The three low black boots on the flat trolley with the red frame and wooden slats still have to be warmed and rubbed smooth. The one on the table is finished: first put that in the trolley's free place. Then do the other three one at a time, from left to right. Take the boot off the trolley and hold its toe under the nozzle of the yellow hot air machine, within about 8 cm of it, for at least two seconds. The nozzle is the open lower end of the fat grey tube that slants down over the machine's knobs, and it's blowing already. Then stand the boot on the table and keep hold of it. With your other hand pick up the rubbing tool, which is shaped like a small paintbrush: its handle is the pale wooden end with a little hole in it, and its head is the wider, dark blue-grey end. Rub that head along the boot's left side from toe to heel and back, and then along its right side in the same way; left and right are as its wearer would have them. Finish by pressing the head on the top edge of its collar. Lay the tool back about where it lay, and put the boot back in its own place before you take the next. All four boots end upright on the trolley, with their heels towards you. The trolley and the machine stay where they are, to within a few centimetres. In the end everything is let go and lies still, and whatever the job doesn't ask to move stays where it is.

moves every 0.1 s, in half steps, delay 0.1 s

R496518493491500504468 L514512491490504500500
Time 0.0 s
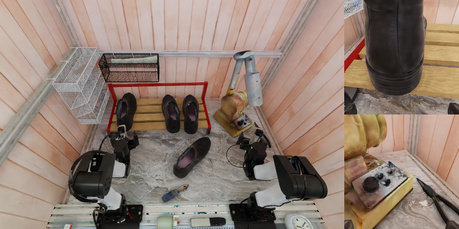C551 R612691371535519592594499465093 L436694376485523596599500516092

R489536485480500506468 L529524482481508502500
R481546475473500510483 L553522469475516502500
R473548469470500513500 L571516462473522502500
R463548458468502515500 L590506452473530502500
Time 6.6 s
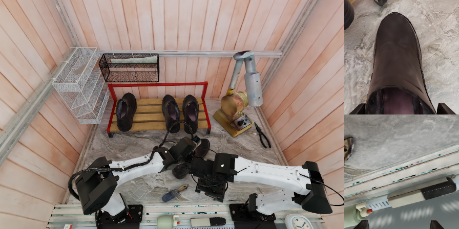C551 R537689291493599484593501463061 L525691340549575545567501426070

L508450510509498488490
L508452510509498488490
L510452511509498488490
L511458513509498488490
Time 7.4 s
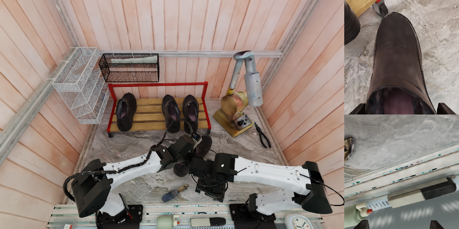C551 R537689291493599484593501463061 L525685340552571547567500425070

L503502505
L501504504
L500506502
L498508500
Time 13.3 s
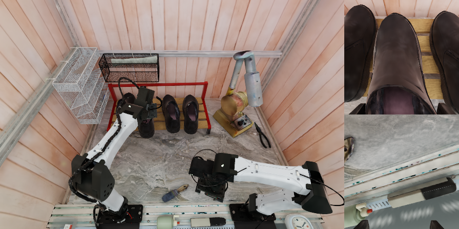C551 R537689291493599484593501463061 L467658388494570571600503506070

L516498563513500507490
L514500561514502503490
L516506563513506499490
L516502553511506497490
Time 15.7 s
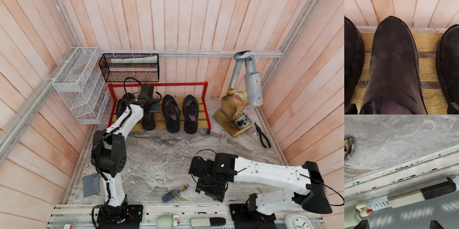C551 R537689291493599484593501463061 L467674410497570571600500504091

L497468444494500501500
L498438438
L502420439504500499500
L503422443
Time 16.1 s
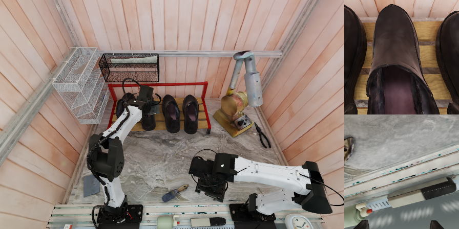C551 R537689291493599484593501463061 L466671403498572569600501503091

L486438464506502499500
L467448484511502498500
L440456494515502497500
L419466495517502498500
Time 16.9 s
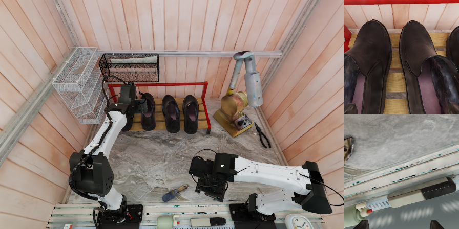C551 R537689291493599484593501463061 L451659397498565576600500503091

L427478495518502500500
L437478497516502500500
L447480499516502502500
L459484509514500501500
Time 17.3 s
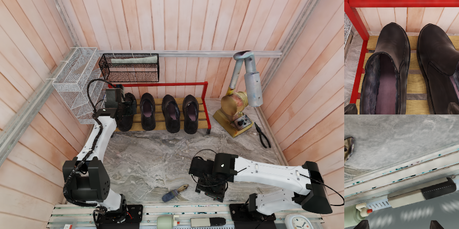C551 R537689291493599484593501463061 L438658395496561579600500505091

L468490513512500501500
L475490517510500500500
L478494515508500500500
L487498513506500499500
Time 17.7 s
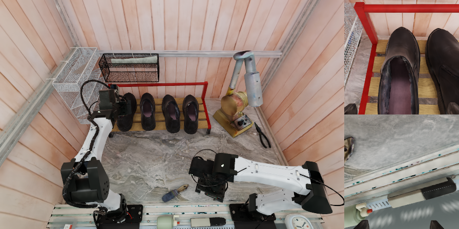C551 R537689291493599484593501463061 L432658396495558581600501506091

L492506515
L496514516500500498500
L496520517
L495524519496500499500
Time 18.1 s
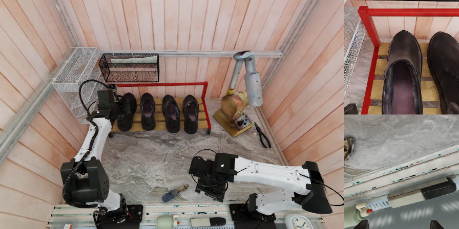C551 R537689291493599484593501463061 L431657396494557582600501506091

L493524521
L494516517
L495506513
L495498513
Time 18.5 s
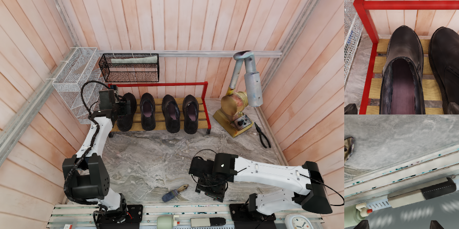C551 R537689291493599484593501463061 L431661398494559580600501506091

L495498511
L495498511
L495498511
L495498511
L498498508
L501494506
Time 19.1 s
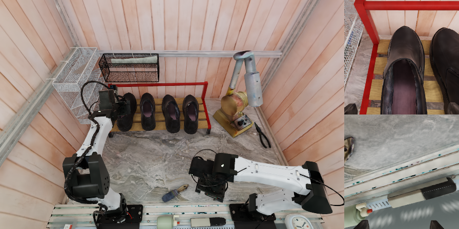C551 R537689291493599484593501463061 L430662398494559580600501506091

L501490504
L501490504
L501492502
L500494502
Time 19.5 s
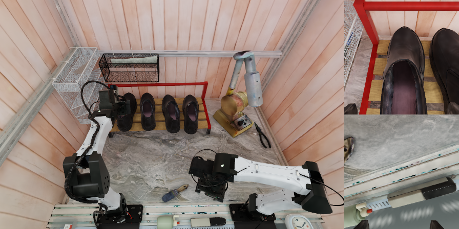C551 R537689291493599484593501463061 L430661399494559581600501506091

hold
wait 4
L500504516504500499500
L499508531508500500500
L496526542508500500500
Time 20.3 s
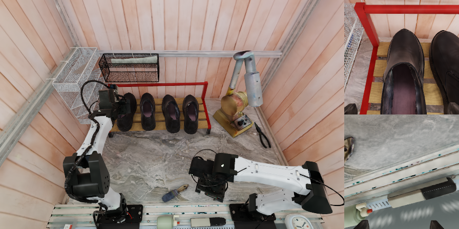C551 R537689291493599484593501463061 L430661400495558582600501506091

L496536544506500499500
L498530533
L498532516
L500532502
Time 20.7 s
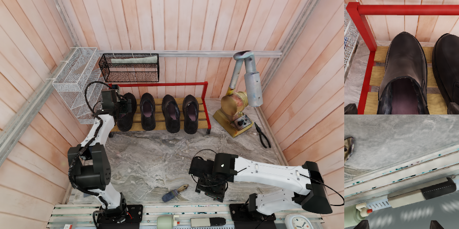C551 R537689291493599484593501463061 L430666406495556583600501506091

L501538496500500500500
L500544492
L500540490494500499500
L501540488492500498500
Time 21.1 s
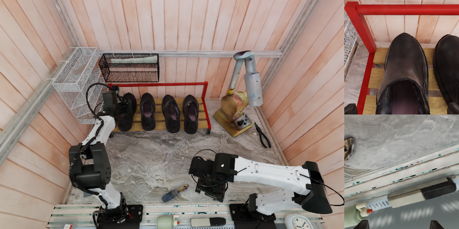C551 R537689291493599484593501463061 L430668407495554584600501506091

L501544486490500500500
L500548484490500500500
L500550482490500500500
L500550482490500500500
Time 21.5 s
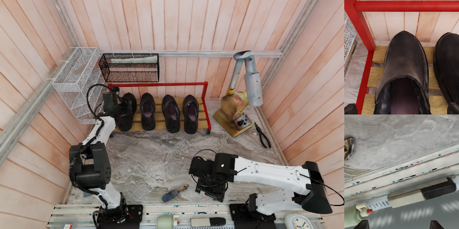C551 R537689291493599484593501463061 L430670407495555583600501506091

L499540485490500500500
L501532488492500498500
L500528490494500499500
L500528490494500501500
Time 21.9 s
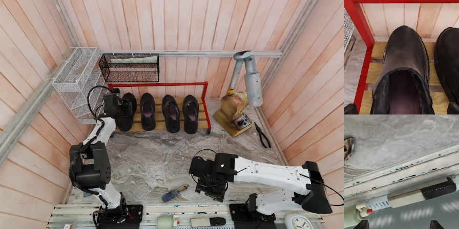C551 R537689291493599484593501463061 L430672406495556583600500506091

L500528490494500501500
L498528489494500501500
L498526489494500501500
L499518494
L499514494
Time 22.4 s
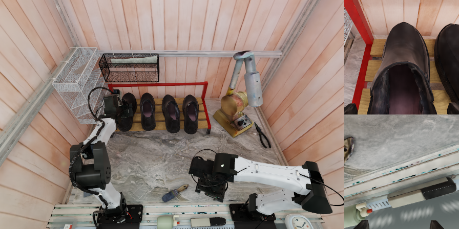C551 R537689291493599484593501463061 L430673405495557582600501505091

L499514494
L499514494
L500514492494498499500
L499514494494498499500
L499514494494498499500
L499514494
L499514494
L499514494
L499512494494500499460
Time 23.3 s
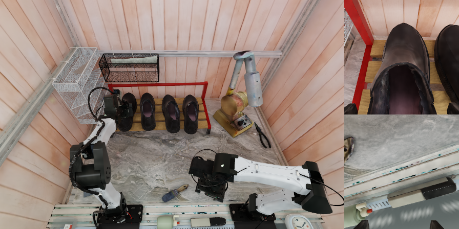C551 R537689291493599484593501463061 L430673406495556583600501505091

L499512494494500499460
L496514491494498501460
L500514492494500501460
L500514492494500499460
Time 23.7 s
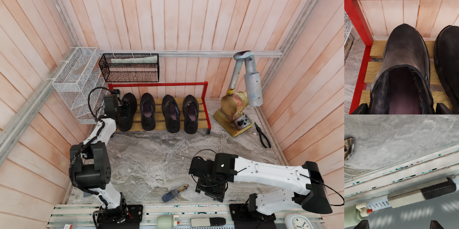C551 R537689291493599484593501463061 L430673406496556583600500505068

L500514492494498499460
L500502475488498499490
L502488457484498498490
L500462459490498500490
L501436463498498500490
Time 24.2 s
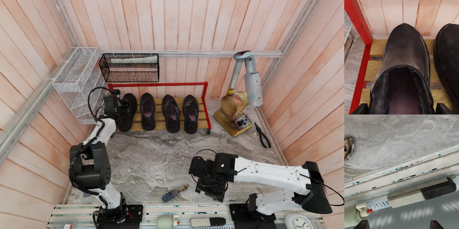C551 R537689291493599484593501463061 L430673404496557582600501505068

L500438475
L499438487506498499490
L499436498510498500490
L498436501512498501490
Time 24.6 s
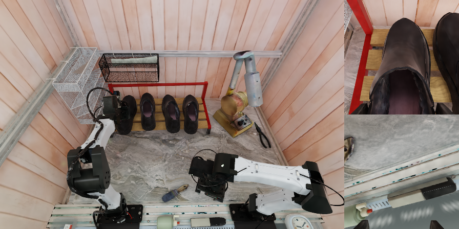C551 R537689291493599484593501463061 L431673400496562578600501505068

L498436501513498499490
L497436503513498499490
L497438505515498499490
L498440510516498500490
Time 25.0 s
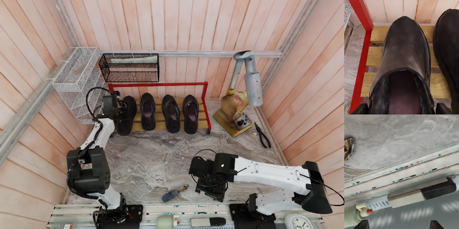C551 R537689291493599484593501463061 L431673399496564576600500505068

L498442516520500501490
L499444522522500501490
L498446524522500501490
L498446524522500503490
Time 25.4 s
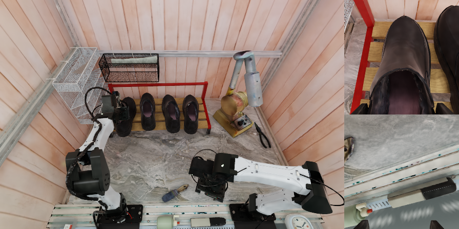C551 R537689291493599484593501463061 L430673397495566575600500506068

L500448525522502503490
L501456523520502503490
L501466521516502502490
L500478516512502501490
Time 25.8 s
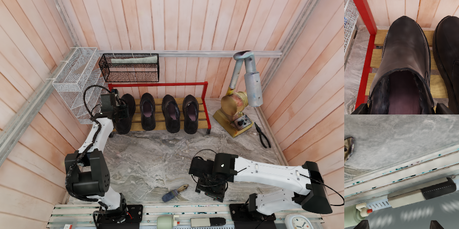C551 R537689291493599484593501463061 L430668398495562578600500507068

L501488513508502502490
L502494509
L501500504
L501504502
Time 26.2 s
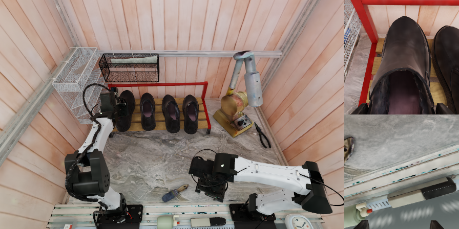C551 R537689291493599484593501463061 L430666400494558581600500507068

L502506500
L502506500
L502506500
L502506499
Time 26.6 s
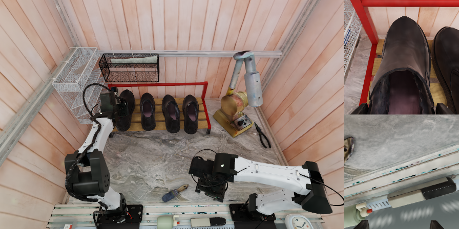C551 R537689291493599484593501463061 L430665400494558581600501506068

L502506500
L502506484494500501490
L502508467487500501490
L501492447485502503490
L500478430485502503490
L502458414485502503490
L504446406487502503490
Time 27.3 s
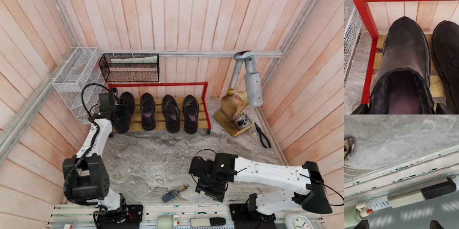C551 R537689291493599484593501463061 L430663395495560579600502505068

L513432404488504499490
L520426402490506498490
L537424406493510496490
L551428409493512496490
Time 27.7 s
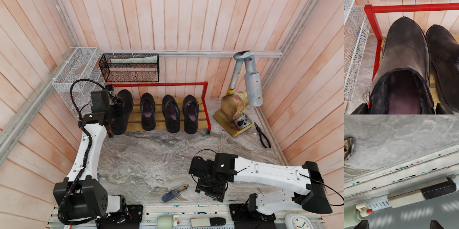C551 R537689291493599484593501463061 L432647383496558581600503503068

L571438418491518496490
L589450429489524495490
L594472442487526495490
L589490454485524494490
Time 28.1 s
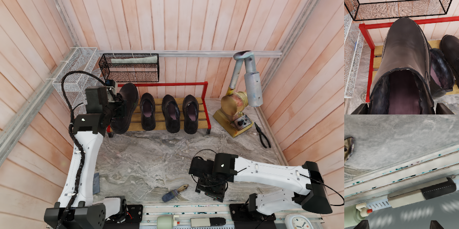C551 R537689291493599484593501463061 L443630373504553584600503493068

L579504463484520496490
L577512471484520498490
L580512476486520499490
L578514482485518501490
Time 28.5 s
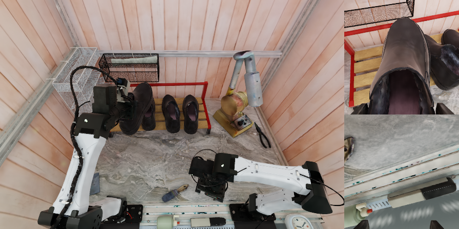C551 R537689291493599484593501463061 L457626368518554582597502478068

L579518488485518501490
L580526494485516503490
L577534496485516504490
L579536496485514504490
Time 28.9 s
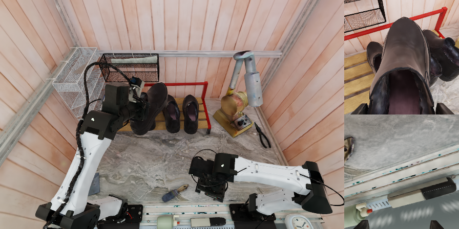C551 R537689291493599484593501463061 L472623365530553579593501464068

L581534495486514505490
L581530497488514505490
L581528497491514504490
L582526499491514504490
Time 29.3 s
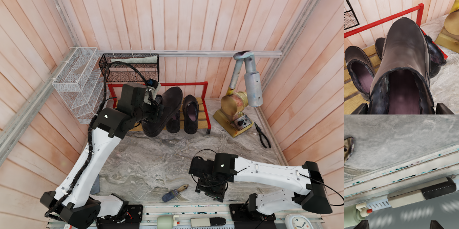C551 R537689291493599484593501463061 L487624363540555573588501452068

L584524500493514502490
L588522503496512501490
L588522503498512501490
L588520503498512500490
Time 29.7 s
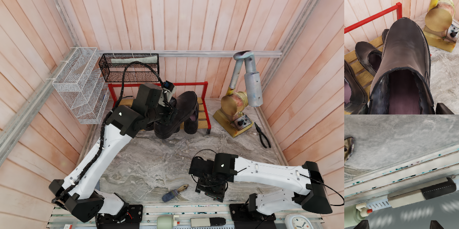C551 R537689291493599484593501463061 L501626360548557567581501442068

L589520505498512500490
L591522506500510500490
L591524506500510500490
L591530506500510500490
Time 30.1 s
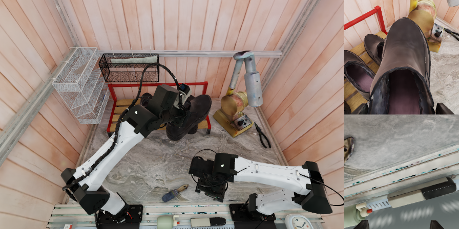C551 R537689291493599484593501463061 L515628359555556562575500434068

L589534505498510500490
L587534505498510500490
L589536505498510500490
L592536504500510498490
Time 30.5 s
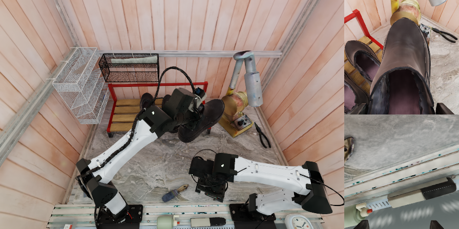C551 R537689291493599484593501463061 L529632358560557557569500427068

L589538505500508498490
L589540505500508498490
L591542507501508496490
L586542510501506496490
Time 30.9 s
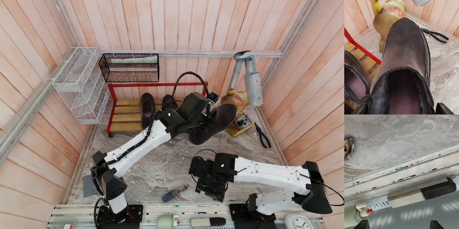C551 R537689291493599484593501463061 L542637357564556552563500423068

L585544512501506496490
L587544513501506496490
L571534513501506496490
L567532514501504496490
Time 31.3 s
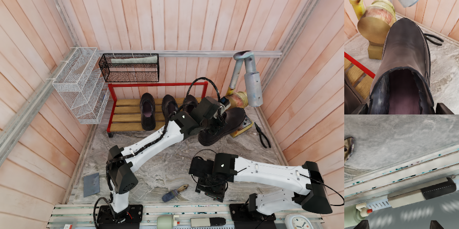C551 R537689291493599484593501463061 L555644358567556549559500420068

L562530515501504496490
L551522512
L549520512503502495490
L545520511
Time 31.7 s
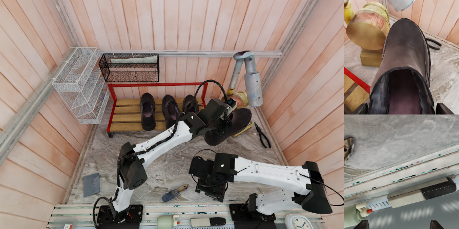C551 R537689291493599484593501463061 L563648361569554548558500418068

L542518512503502497490
L540518514503502497490
L535518510
L531518509502502499490
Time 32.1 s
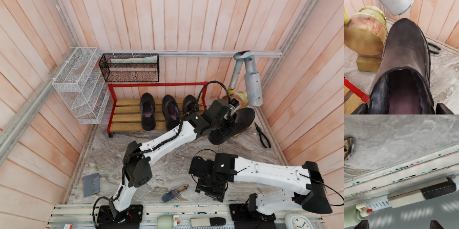C551 R537689291493599484593501463061 L567649363570552548557500418068

L529516507
L524516504
L524518504
L524518504
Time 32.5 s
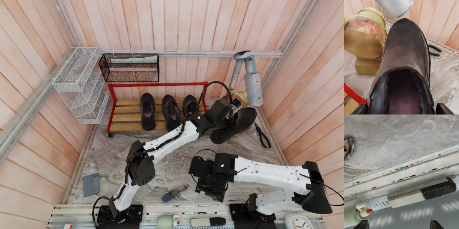C551 R537689291493599484593501463061 L570650364571552549557500418068

L522518503
L518516502
L515514499
L515512499
